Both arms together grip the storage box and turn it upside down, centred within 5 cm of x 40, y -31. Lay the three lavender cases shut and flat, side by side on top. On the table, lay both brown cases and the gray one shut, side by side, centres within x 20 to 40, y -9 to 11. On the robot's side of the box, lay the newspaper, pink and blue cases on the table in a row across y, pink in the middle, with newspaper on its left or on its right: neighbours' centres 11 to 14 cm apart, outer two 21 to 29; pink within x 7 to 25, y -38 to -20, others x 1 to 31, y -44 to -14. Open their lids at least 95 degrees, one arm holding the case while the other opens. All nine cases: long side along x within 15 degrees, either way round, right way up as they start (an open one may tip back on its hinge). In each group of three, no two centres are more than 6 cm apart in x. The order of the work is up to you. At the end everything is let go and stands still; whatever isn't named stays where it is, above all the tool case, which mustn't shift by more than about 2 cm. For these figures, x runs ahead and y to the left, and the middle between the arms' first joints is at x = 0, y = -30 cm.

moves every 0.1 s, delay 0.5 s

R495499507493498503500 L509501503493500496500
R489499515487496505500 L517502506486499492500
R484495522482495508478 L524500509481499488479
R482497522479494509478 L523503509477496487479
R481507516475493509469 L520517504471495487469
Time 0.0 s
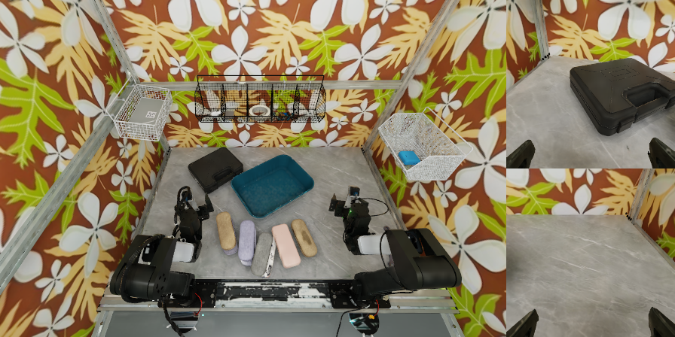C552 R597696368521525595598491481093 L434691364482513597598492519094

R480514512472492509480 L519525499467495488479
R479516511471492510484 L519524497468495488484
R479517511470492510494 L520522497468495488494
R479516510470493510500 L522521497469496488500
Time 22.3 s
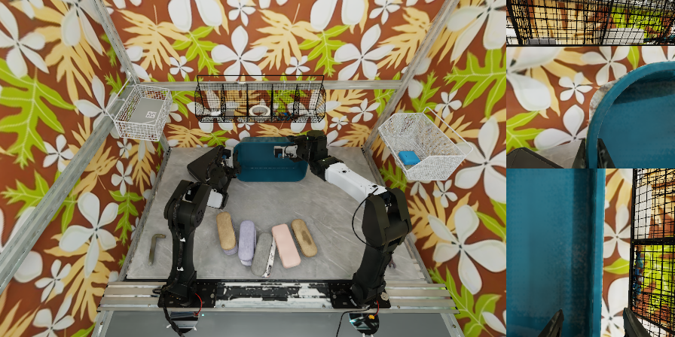C552 R536660414458534584497407536051 L477674414530480593595500470009

R514503505498506500500
R514503505497506500500
R513503505497505500500
R513503505498505500500
R513503505498505500500
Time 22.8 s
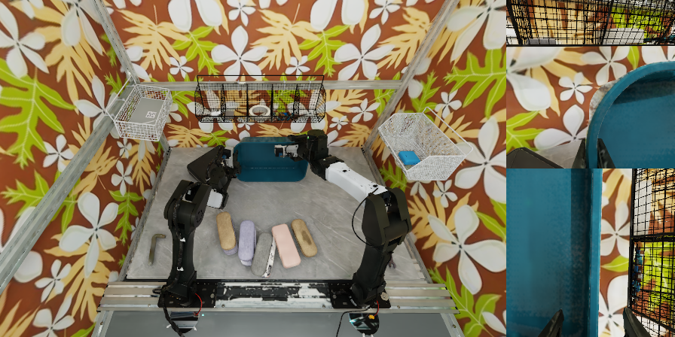C552 R536660414459534585497407536051 L477674414530480593595500470009

R513502505498506500500
R513502505498506500500
R513502505498506500500
R513502505498505500500
R513502505498505500500
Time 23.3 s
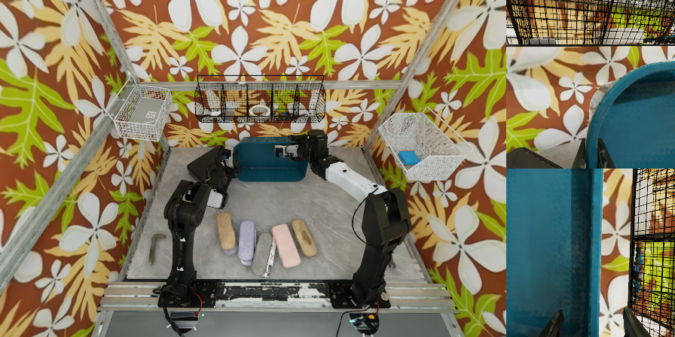C552 R537660414459534585497407536051 L477674414530480593595500470009

R511502504498505501500
R509502504498504501500
R508502503498504501500
R508502503498504501500
R508501503498504501478
R507501503498504501478
R507501502498503501468
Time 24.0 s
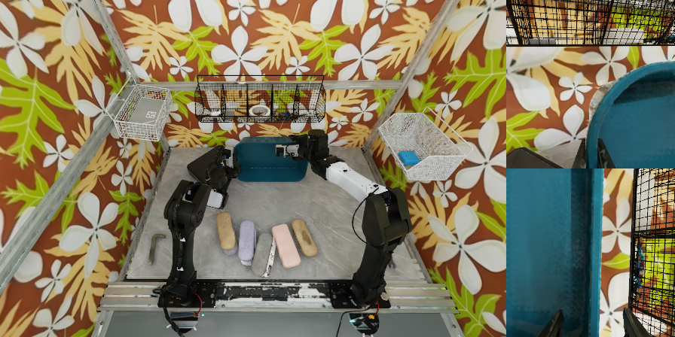C552 R538660415460534585497407536051 L477674414530480593595500470009

R506501502499503501479
R506501500500503501479 L500499499502500500493
R506500498502504501489 L500498499
R506499493508503500493 L500497496507500500508
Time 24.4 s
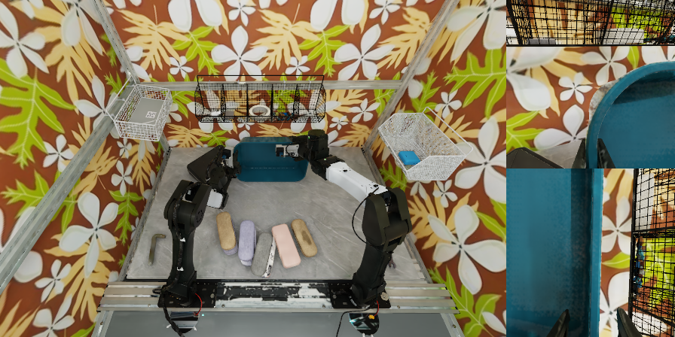C552 R538660415461534585498407536036 L477674414530480593595500470009

R507497487513503498494 L499496493512500500500
R508497482518503497494 L498497490514499501500
R505498480521503497494 L496499488514499501500
R504500479521502496494 L495501486509498503500
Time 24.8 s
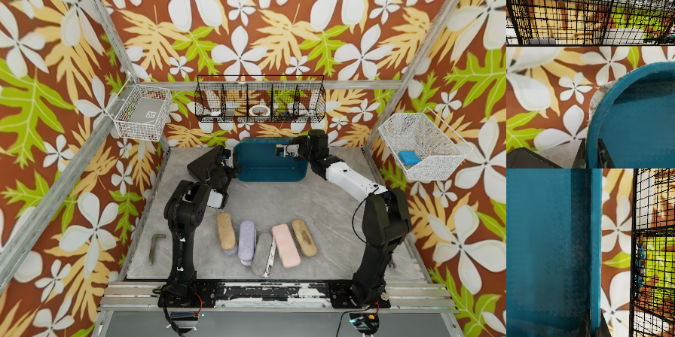C552 R538660415461534585500407537007 L477674414530480593595500470009

R503502480521502496493 L494505485505498504500
R503503484516502495493 L494506487503497503514
R503503487512502495493 L494505489502497503514
R504503491508502497493 L493502489501497502529
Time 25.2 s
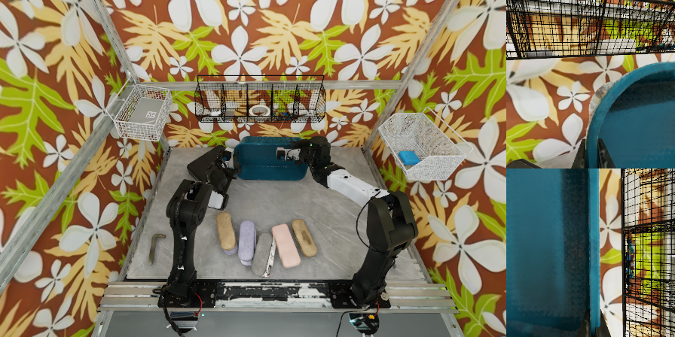C552 R539659411462523589503403526007 L478672413532471590595504468009

R505502492506503498494 L493502487500497501521
R505502493504503498494 L490499480499497501511
R505502494504503498494 L489497474498497501500
R505502494503503498494 L484494470495497501500
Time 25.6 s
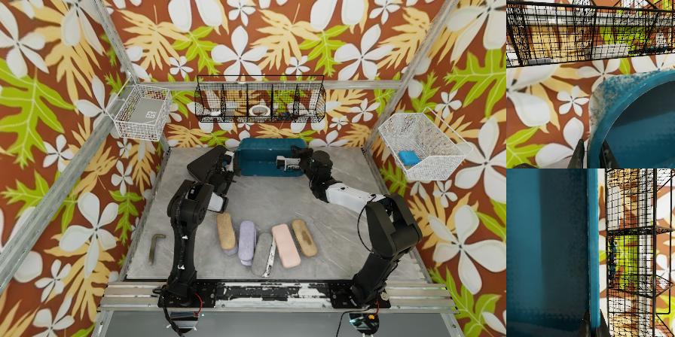C552 R538659405461506592502400507007 L477671410533468589594509468017

R505502493503503498494 L480492470493497502500
R505503490505503498494 L471492475488497502500
R505504488506503498494 L465499482481497502500
R506507480510504498494 L463510487475497502500
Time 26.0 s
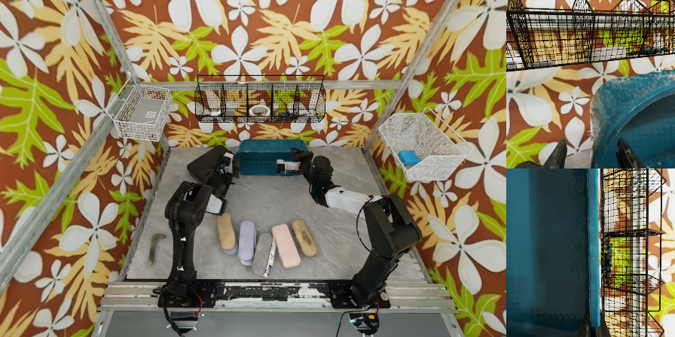C552 R538660403461501592501400501007 L476670406533468589594510468042

R506509474513504499494 L466522489470498501500
R506511468516504499494 L477539487465498501500
R506512467517504499494 L485552484461497500500
R506511472515504499494 L494564480459495500513
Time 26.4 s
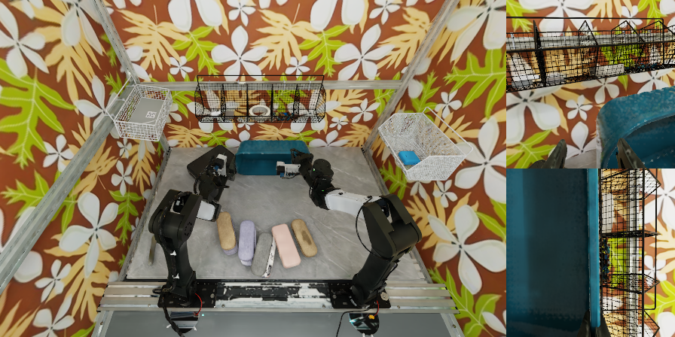C552 R538660402461498592501400498007 L472661397532467589595510469042

R506510476513503500494 L498570477458493500513
R506508482507503500494 L499573474458490500524
R506507484502503500494 L500572471458489500517
R506509483494503500507 L496569469458487501526
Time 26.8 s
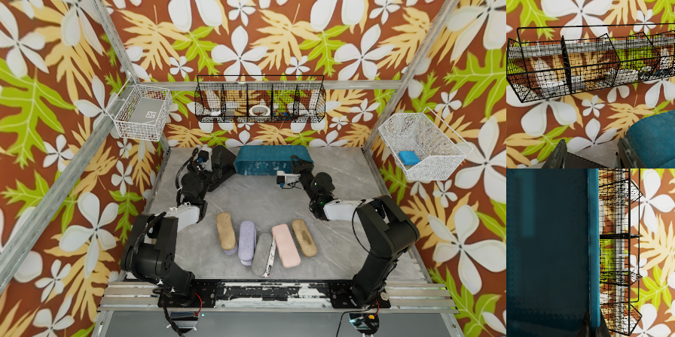C552 R538663393461485591500401484007 L460650391529478593596507472042

R505511481487503500500 L493565468460486502518
R505518477481503500514 L493558468461485502511
R505523475478503500512 L493552467463485503500
R506532474478503500519 L492549465464485503500
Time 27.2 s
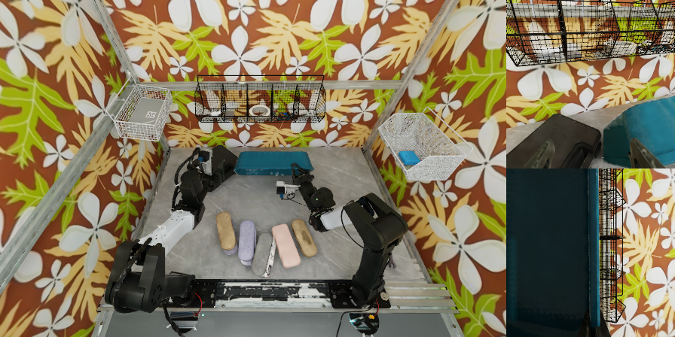C552 R538666386461475588500404472007 L461656384527503596596499473066

R507535475479504501512 L490548462465485504500
R508536476481504501517 L489547460465485504500
R508535476484504502510 L489545459465486504500
R508532477487504502515 L490543458466486505500
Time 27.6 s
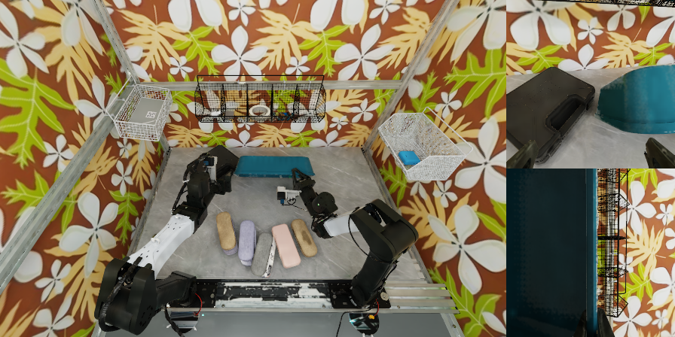C552 R538667379461483590498402480015 L463666375521532592598491481088

R509533477488504502509 L490545457465486506500
R510537478489505501511 L490547455464486506500
R510536478490505502506 L489546455464486507500
R511538479489505501506 L489542454465487507500
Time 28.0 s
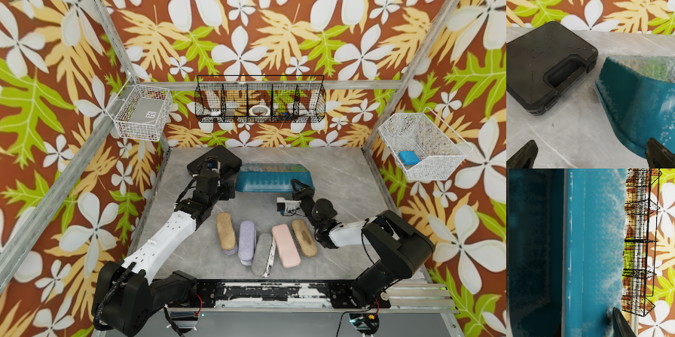C552 R537677372460500592496400498035 L465673368514553583599487491089

R511536481489506501500 L490540453465488507500
R512529487490506500500 L489532461473490507500
R512526488487506500500 L489530461474491507500
R512523490485506500500 L490527462475492507500
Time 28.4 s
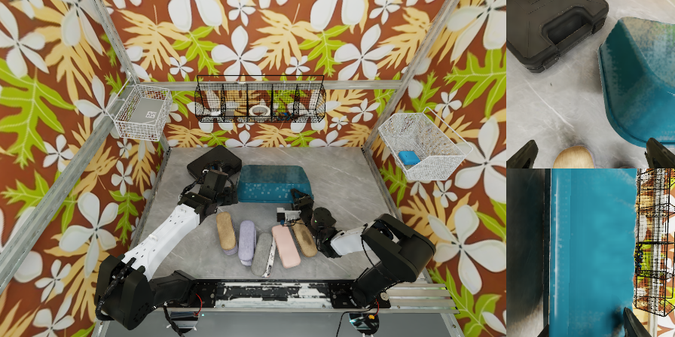C552 R537686364459509591497400509052 L466679359509573568599485503089

R511521490486505499500 L491524467477493506500
R509516489484504500500 L491522469479494506500
R508513489481504500500 L490520470481495507500
R507508489479504501500 L490517475484496507500
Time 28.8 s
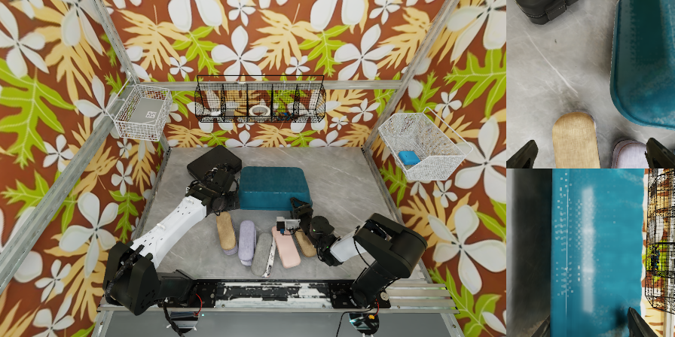C552 R537695357459517590498402518059 L467686350503589546598489516089

R504503490478503501500 L490515479487497507500
R504503490482503501500 L489513482489498507500
R506503489485502501500 L489512483490499507500
R508504489488502500500 L489511484490499508500
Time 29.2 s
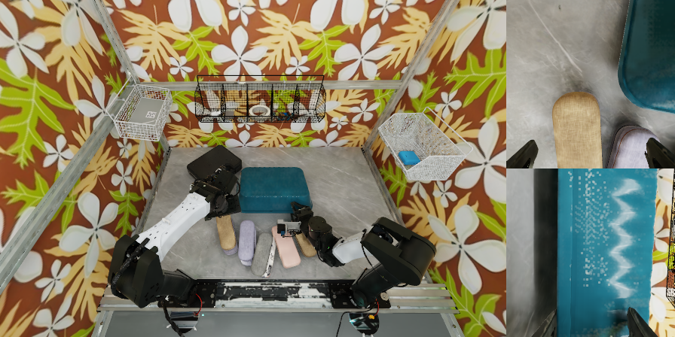C552 R538700355461528588497404529059 L467689346501594535597491522089

R507500491492502501500 L489511484491499508500
R506498492495502501500 L488511485491499508500
R506498495497502501500 L488512485491499508500
R504497497498502501500 L488512485491499508500
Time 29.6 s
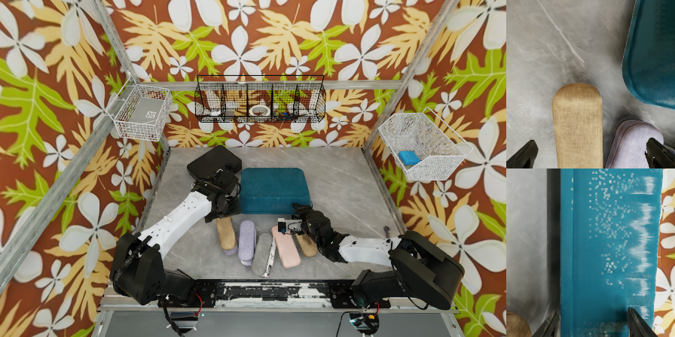C552 R539700352463544581498412547059 L467691343501596529597491525089

R503498498 L488512485491499508500
R503497499 L488512485491499508500
R502496500 L488512485491499508500
R502495500 L489510486492499507500
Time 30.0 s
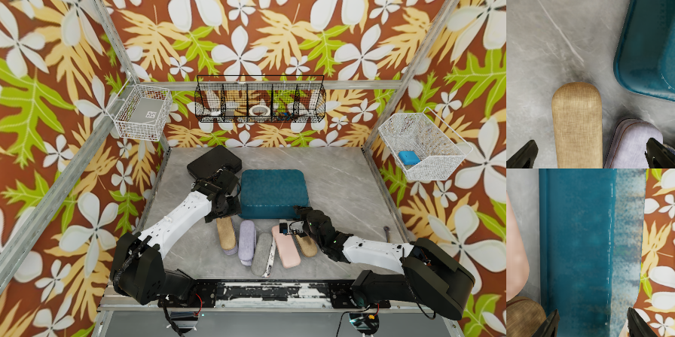C552 R540701349463550578497415553059 L468691343501596529597491525089

R502495500500502502500 L490507489494499506500
R502495500500502502500 L493504492496499504500
R502495500500502502500 L494503495498499503500
R502495500500502502500 L495503496498499503500
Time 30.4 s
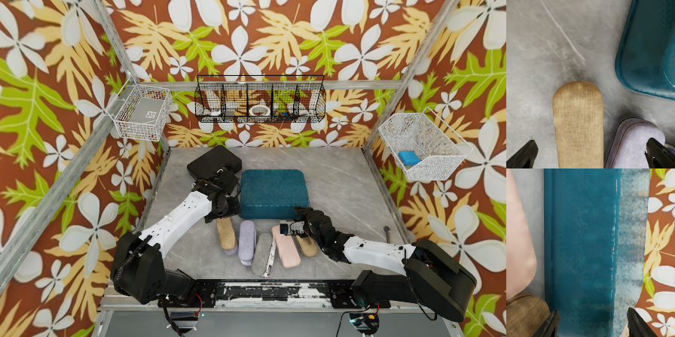C552 R540701349464551578497416554059 L467691342500596527597493525089

R502495500500502502500 L495502496498500503500
R501495500 L495502496498500503500
R501497500 L496502497499500503500
R500498501 L496502497
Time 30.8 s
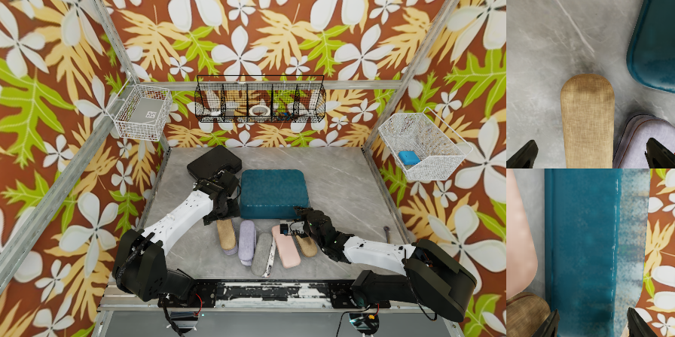C552 R540701349464551578497416554059 L466693340497597523597497526089

L496502497
R500498501 L496502497
R500498501 L496502497
R500498501 L496502496
